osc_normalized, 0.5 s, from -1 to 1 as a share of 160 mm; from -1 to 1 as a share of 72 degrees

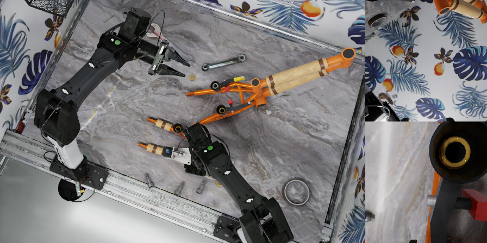R 166 -50 51, -6 24 -97, 99 16 -2, 25. L 384 61 273, -2 -98 -21, 83 -13 53, 32. Camera 15 -73 1181, 23 8 -97, 35 -94 0

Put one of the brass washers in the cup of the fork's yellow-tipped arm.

[-0.065, -0.292, 0.162, -0.094, -0.024, 0.017, 0.14, 0.000, 0.000, 0.000, 0.000, 0.000, 0.000, 0.33]
